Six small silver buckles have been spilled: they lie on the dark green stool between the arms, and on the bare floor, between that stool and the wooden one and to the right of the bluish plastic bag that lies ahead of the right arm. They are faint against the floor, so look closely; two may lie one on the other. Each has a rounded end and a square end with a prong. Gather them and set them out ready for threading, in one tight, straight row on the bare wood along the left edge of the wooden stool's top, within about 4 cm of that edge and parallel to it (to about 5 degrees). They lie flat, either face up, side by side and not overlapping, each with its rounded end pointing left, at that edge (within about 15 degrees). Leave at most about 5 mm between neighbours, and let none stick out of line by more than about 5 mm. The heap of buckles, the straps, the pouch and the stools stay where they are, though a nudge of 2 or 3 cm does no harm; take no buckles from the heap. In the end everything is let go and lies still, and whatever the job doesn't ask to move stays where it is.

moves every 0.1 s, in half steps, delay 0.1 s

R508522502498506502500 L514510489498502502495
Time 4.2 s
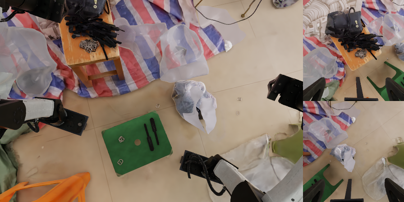C578 R607639289518587546594499466094 L439642348516588545595499469094

R516544501496514506500 L529522479496504504495
R526566505496518506491 L544534466494504504492
R534566506500520502491 L548532460498502502494
R541562510506522498495 L544524460502498502500
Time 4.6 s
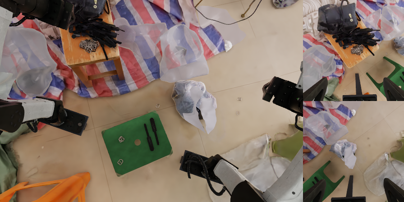C578 R607649289514591540593502463089 L444648344516591538593499464086

R543556512508522494495 L542524460504496500495
R547554514508524492495 L542528462502494500495
R549554514508524492500 L542534460502494500500
R543532512508520490500 L527520475504492500500
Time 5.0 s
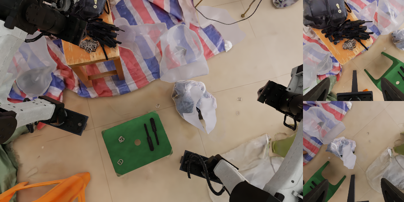C578 R611663289514592535590503456082 L453654335515593534592500460080

R543536512508522492494 L525520475504492500494
R547544514506522492494 L529522471504492498494
R549566510502524494500 L538532458502496500500
R543550510502520494500 L529522469
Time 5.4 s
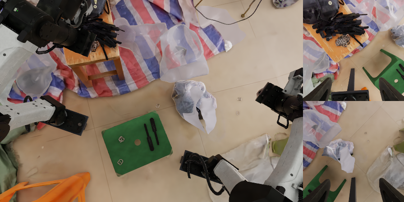C578 R615672290518592534586503449077 L458660329514594532591500459074

R545552512500522496495 L525520473502492498495
R547556514502522496495 L527526469502492498495
R551574512500526496500 L532536456502494500500
R540558506500520496500 L524524467502494498500
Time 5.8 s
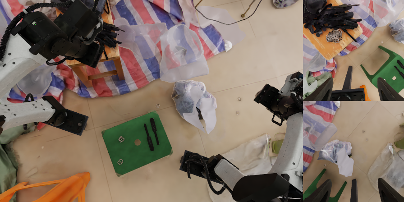C578 R619682290519593531582502442073 L464666322513595529590501457070

R543554510500522496494 L523522469502492498494
R547556512502522494494 L524524467502492496494
R551574510500524496500 L530538453500496500500
R540560504498520498500 L520526465502494498500
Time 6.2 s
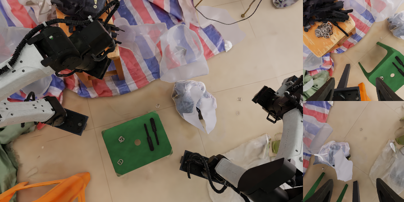C578 R623693291520594527577502436068 L469672315512596527589501455064

R542556506500522496495 L519524469502492498495
R545558510500522494495 L522528465502492498495
R548576508498524496500 L526540453500496500500
R538562502498522498500 L520532465
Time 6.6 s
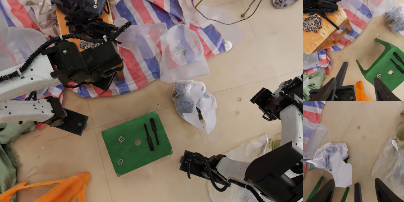C578 R627702292520595524572502431064 L472676309512596525589501454060

R540560502500522498495 L518532467500492500494
R544560504500522496495 L520538463500492502494
R546578506498524498500 L524548449498496504500
R536564500496520498500 L516536463498494502500
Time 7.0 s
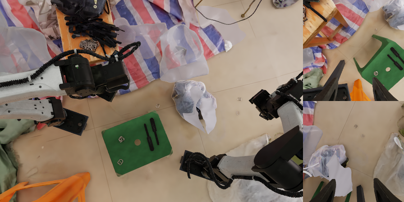C578 R631715293520596520566502425059 L477683299512597522587501451054

R536562500498522498494 L516534465498492500495
R542562504498522496494 L518536461498494500495
R546578502498526498500 L519548445496498504500
R540560502498520498500 L514540459
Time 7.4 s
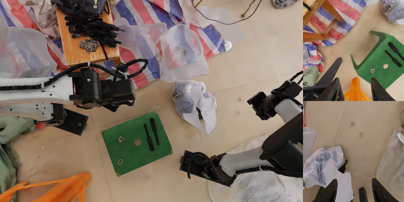C578 R634724293519597517561502420054 L480688293512597520587500450049

R547552510500522494495 L512538459498494502495
R555550517502522492495 L514540453496494500495
R561566519500524494500 L513550441496498504500
R549554510500520496500 L510540455496496504500
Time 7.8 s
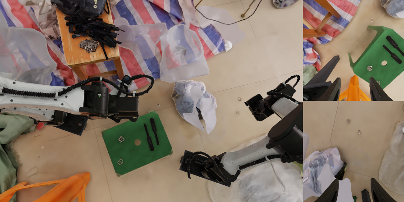C578 R637738292517598512553501415050 L483695284510598518585501448045

R546554508500522496500 L508538456496494502500
R549558510500522496500 L508540450494496502500
R555574513498524496500 L507550436492498504500
R544558506498520496500 L504542450492498506500
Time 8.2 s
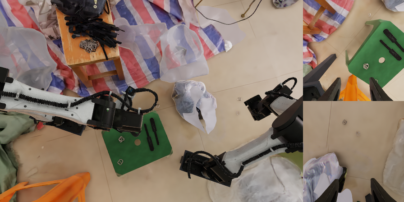C578 R642748293516598510546502411050 L485701276510598517585501447045

R540560502498522498500 L504542450492496504500
R544562502498522498500 L501542444492496504500
R550578506498524498500 L501552432490500506500
R538562500496520500500 L496542448492498506500
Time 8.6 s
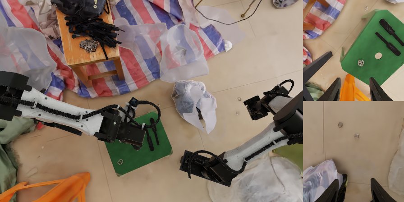C578 R646759295515599508539502408050 L487708268509599514584500445045

R534564496496520500500 L496542450492496506500
R536566500496522500500 L495542444492496506500
R542582500494524502500 L495552432492500508500
R530568493494520502500 L493540446492498506500
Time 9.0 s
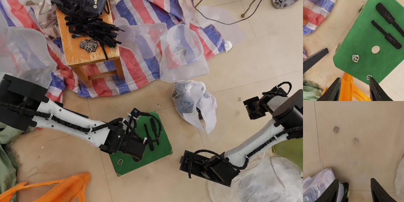C578 R651769296514599507532502405050 L488714259507599512583501444045

R523570487492520504500 L495538446492498506500
R523572487492522506500 L497538442490498504500
R530588493492524506500 L495550430492500508500
R515570483492520506500 L497536444492498506500
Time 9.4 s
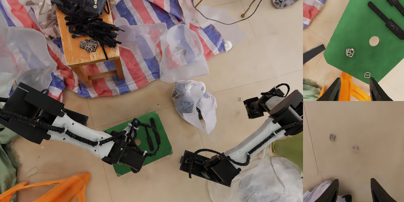C578 R657780298515599507524503403050 L487721251505599509581501442045

R503574474489522513500 L501532444490498504500
R503576474489522513500 L505530442490498502500
R511582483491522512500 L503534436490500504500
R497566474491518512500 L500528448492500504500
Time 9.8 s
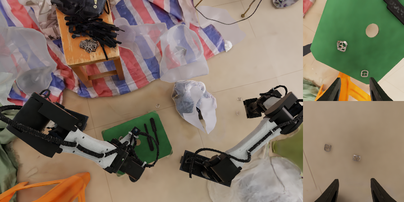C578 R661790299514599506516504401050 L487728243503600507580502441045

R489558471489518515500 L498522458492498504500
R487550473489516515500 L498520464494498504500
R491550480491514512500 L498520464494498504500
R487546477491514512500 L496520468494498506500
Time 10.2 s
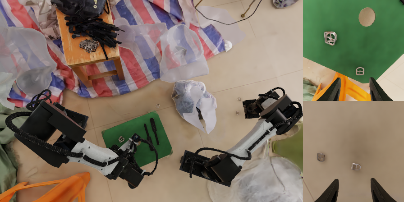C578 R664798299512599504510503401050 L487732238503600505580501440045

R481542473491512512500 L497516472496498506500
R479534471491510512500 L497510480496498504500
R481530473491510512500 L495510482496500504500
R483530477493512512500 L493510484496500506500
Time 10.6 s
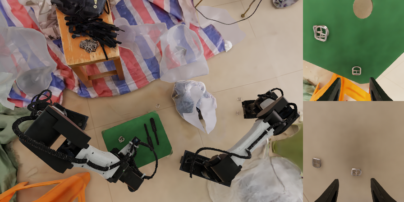C578 R664802299511599503507503400050 L487734235503600503580500439045

R483532479493512512500 L491514486496500508500
R479534475493514514500 L489518486498500508500
R475534475493512514500 L491516486498500508500
R475528473493510514500 L491510486498500506500
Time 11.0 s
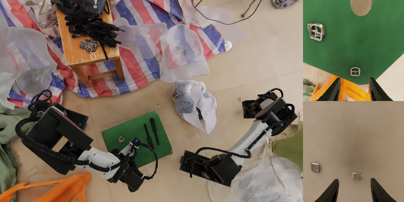C578 R665804299511599503503503400050 L487736234502600502579500439045

R475522475493508512500 L493504488498500506500
R477518477493506512500 L496502490
R479516479492506510500 L494502492498500506500
R479516479492506510500 L494502492498500506500
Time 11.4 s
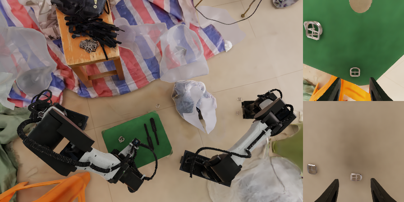C578 R665805299510600503502502400050 L487737233502600502579500439045

R477518477492506510500 L492502494
R479516479492504510500 L492502498
R483510483494504508500 L492500502
R492504492 L492500504
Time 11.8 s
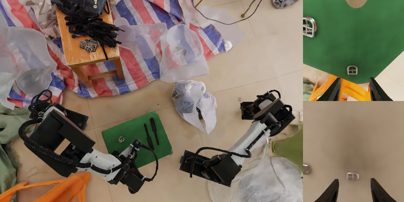C578 R662807296506600500500500400050 L487737232501600500579499439045

L492500506
R504496504 L492500506
R504498504 L494500504
R502498504 L496500504
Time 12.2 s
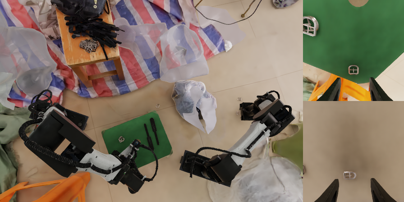C578 R662808296504600499498499400050 L486737232500600500579500439045

hold
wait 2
R498502508 L500508500
R495506512 L498516500500502500500
R493508516 L498524500
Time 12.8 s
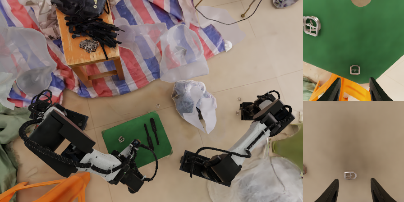C578 R662807296505600499498499400050 L486737232499600501579502439045

R487512513 L500524498
R480512511 L504520496
R480516509 L508518494496502494500
R484520507 L506516494496502494500
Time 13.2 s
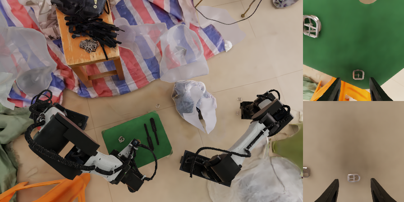C578 R662808298506600500497500400050 L485740233497600503579504439045

R488516505 L506514496498502494500
R486516501 L504512496
R486514501 L502512498
R488512505 L502510498
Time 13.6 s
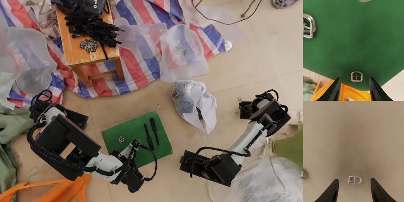C578 R662810298505600499497500400050 L485741232497600502579503439045

R490510504 L502510498
R488508503 L502508498
R490506504 L502508500
R488506505 L500508500
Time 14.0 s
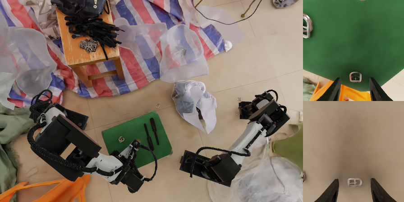C578 R662811298505600499497500400050 L485741232498600501579502438045

R488506503 L500506502
R490504502
R492504500
R496502498
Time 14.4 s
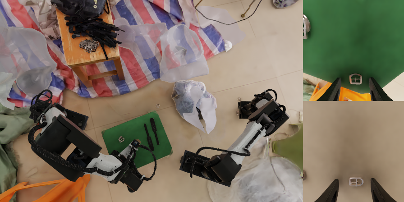C578 R661811298505600499498499400050 L485742232499600501579501438045

hold
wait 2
R500504498 L498502502
R500506498 L498504502
R500506500500498498460 L500504500500500500460
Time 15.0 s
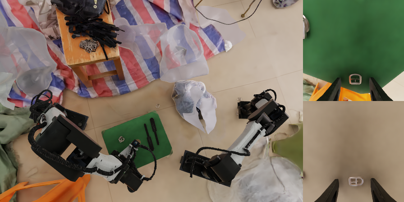C578 R661812298505600499498499400050 L485742232499600501579501438045

R502504500500498498460 L500502500500500500460
R504502500500498498469 L502502500500500500477
R504502500500498498479 L502500500500500500483
R504500502500498498479 L502500500500500500483
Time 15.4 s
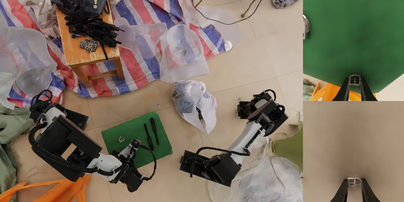C578 R660812298504600499498499400022 L485743232499600501579501438018

R504502500500498498479 L502500500500500500483
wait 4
R506492504 L502492500
R510484508 L502484500
R512470509500500506490 L504474508500490500490
R515458511501500516490 L505464518500480500490
R510462508499452514490 L508448536500472500490
